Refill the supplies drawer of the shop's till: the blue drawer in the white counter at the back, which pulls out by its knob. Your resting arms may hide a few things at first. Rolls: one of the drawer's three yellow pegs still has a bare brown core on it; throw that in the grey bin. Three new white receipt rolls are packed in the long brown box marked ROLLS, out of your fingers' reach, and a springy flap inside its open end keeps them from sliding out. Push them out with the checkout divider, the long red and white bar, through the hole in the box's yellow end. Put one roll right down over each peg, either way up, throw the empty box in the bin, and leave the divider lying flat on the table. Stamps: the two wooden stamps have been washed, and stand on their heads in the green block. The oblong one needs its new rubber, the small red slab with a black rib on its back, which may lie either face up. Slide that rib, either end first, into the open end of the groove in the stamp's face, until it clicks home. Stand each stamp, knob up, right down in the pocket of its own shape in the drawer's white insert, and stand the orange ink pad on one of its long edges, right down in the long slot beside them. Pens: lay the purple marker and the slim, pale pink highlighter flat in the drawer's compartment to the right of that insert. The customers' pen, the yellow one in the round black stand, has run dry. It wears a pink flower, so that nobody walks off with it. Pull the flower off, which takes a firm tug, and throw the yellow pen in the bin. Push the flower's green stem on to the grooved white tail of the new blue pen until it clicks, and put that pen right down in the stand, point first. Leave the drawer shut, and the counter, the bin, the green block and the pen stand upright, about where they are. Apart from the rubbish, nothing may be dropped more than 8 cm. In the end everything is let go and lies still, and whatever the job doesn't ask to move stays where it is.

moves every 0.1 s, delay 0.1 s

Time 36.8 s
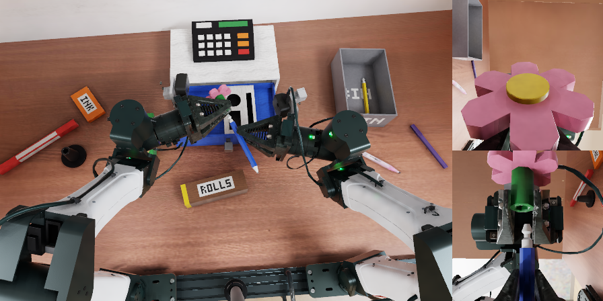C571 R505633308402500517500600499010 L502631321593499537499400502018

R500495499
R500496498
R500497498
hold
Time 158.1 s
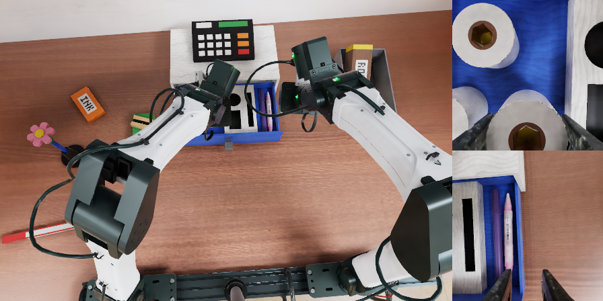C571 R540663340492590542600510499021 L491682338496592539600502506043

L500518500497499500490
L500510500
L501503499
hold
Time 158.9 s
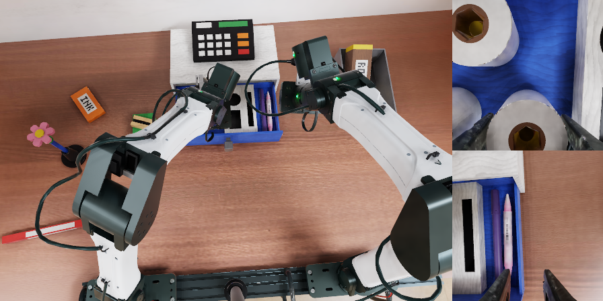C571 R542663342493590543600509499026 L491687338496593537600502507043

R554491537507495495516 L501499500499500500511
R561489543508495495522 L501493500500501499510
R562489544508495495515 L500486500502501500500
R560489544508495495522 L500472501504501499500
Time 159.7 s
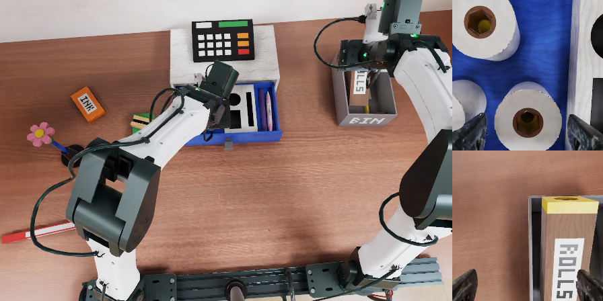C571 R584656370503583556600500495071 L490678338499592539600498507054

R524496518504498499500 L446471471493485492500
R508498508502497500500 L432486462488482492500
R501498505501497500500 L432489461488481492500
R500500502 L434486460489481492505
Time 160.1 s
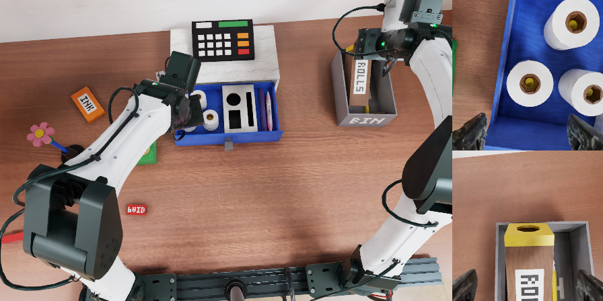C571 R590654374504581559600499495071 L469672329498596528596494528054

L435485460489482492505
R500503500 L446487467491485494500
R500503500 L459490473494489496500
R501502500 L480492482497496498500
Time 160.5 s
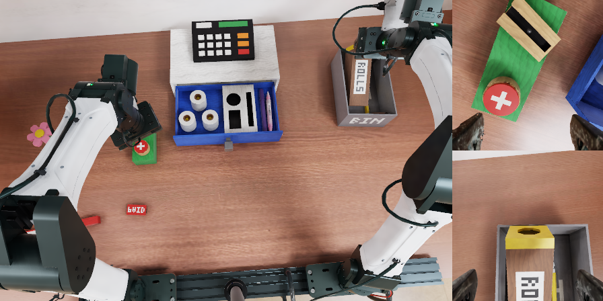C571 R590654374503581559600499496071 L447670320499599515587493549058

L495492488
L501492491
L502492492
L501492492
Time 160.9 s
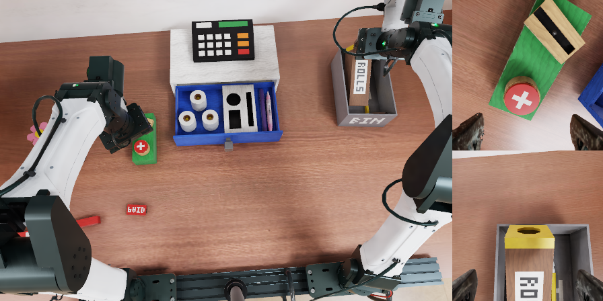C571 R590655374503581559600499497071 L445670319500599514586493551058

L501492492
L501493494
L501497496
L501500498
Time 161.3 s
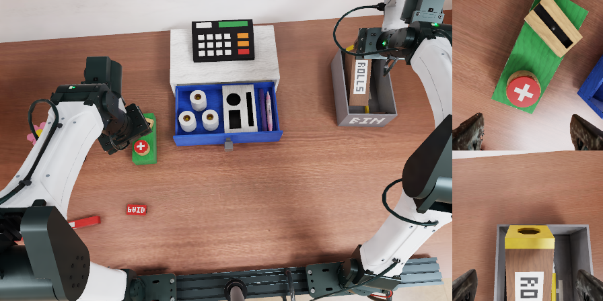C571 R590654374503581559600499497071 L445668318500599516587492549058

L501502498
L500501499
hold
hold
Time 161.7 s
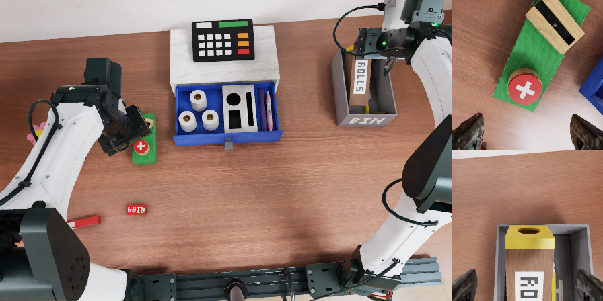C571 R590654374503581559600499497071 L445668317500599515587493549058

hold
R500505502 L501505501499503500500
R500510503 L501510500498506501500
R501520507499500501500 L502521499494510501500
R501528509498499502500 L502532498491513502500
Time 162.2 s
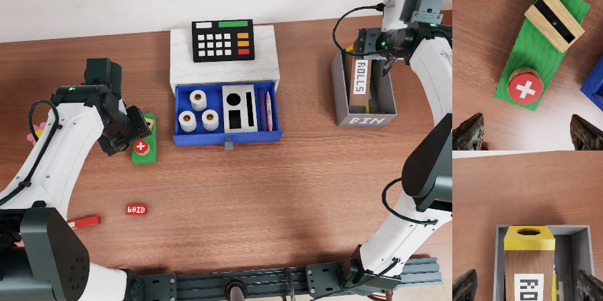C571 R591656376503581559600499497071 L446669316500599514589494545058

R501533510497499502500 L501539499490512502500
R501531511498499502500 L501541500490510502500
R500522510 L501535500491506501500
R499516509500499501500 L501529500493504501500
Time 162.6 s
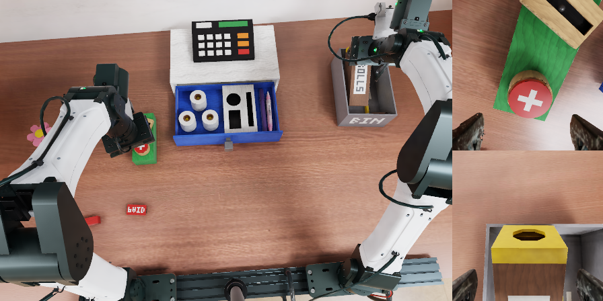C571 R591668378500583555600501498071 L446678316500600505593498537058

R499509507 L502522501495502501500
R498506506 L501517502497502501500
R498502504 L502514501497501501500
R498500503 L502513501497501501500
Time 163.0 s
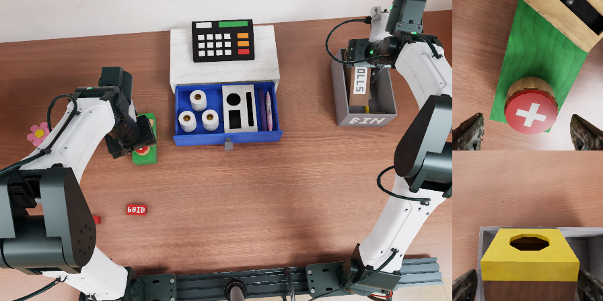C571 R591672379500584554600501498071 L446681316500600503593499536058

R498499503 L501512500497501501500
R498499503 L501512500
R498499502 L501511501
R498499502 L501509501
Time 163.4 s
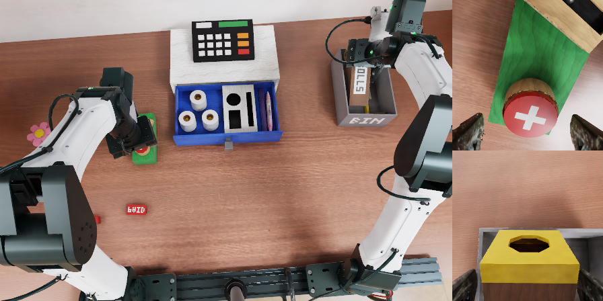C571 R591671380500584555600501498071 L446683315500600501593500536058

R498500502 L500505501
R498501501 L499501502
R498501500 L498500502
hold
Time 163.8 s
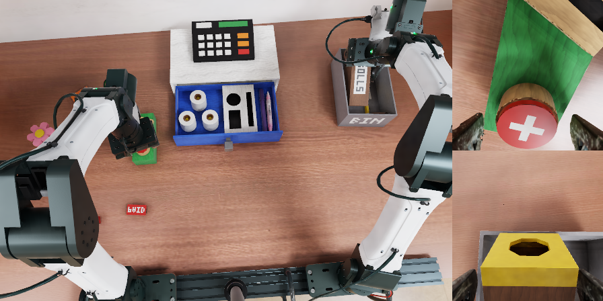C571 R591671380500583556600501498071 L446684315500600500594500535058

hold
hold
L499499501
hold
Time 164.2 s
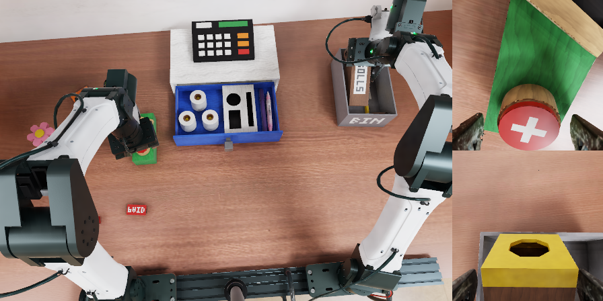C571 R591671380500583556600501498071 L446684315499600500594501535058

hold
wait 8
R500501499500500500460
R500501499500500500460
R500502499499500500460
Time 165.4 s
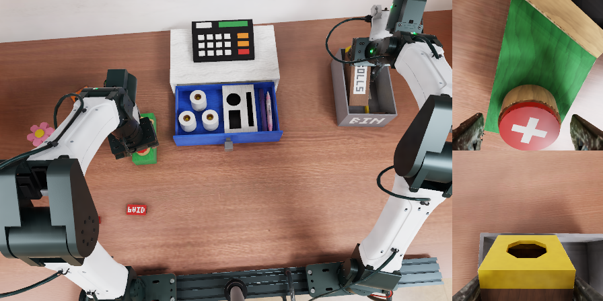C571 R591671380500583556600501498052 L446684315499600500594501535058

R500502498499500500460
R500502499499500500460
R502501495496500500490 L499498503
R505499492493501500490 L497498505501500499500
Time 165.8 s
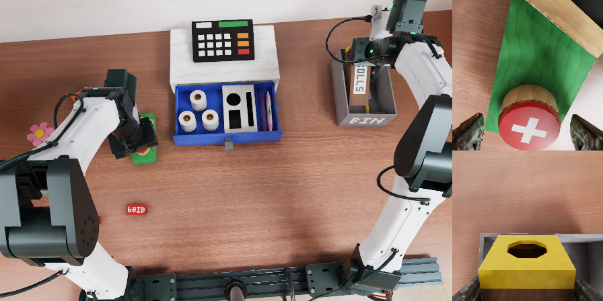C571 R591671380500583555600502498052 L446684315499600500594501535058

R506503492490500499490 L497498505
R509501501491500498490 L499499503
R511502506492500497490
R513504507492500497490
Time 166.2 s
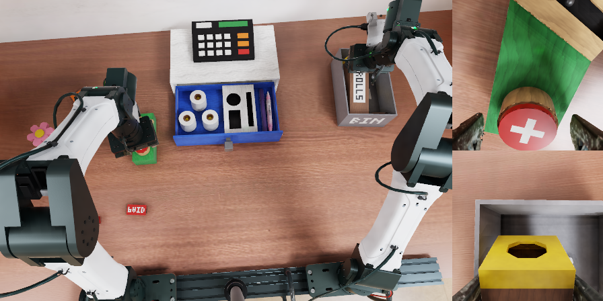C571 R590677375497592539600504499052 L446684316499600501594501534058

R513501507494501497490
R513500506496501496490
R512496506499501496490
R512494506501501496490
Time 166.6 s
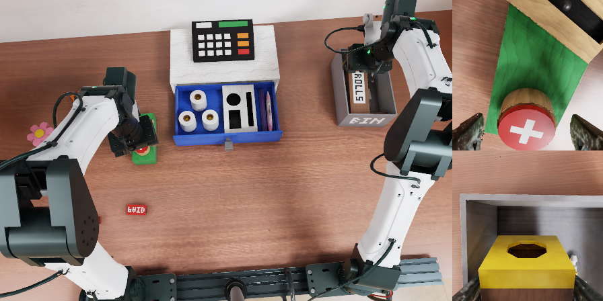C571 R590680375496595532600505499052 L446684317499600501594500534058

R512493506502501496490
R511493506502501496490
R511493505502501496490
R512493505502501496490
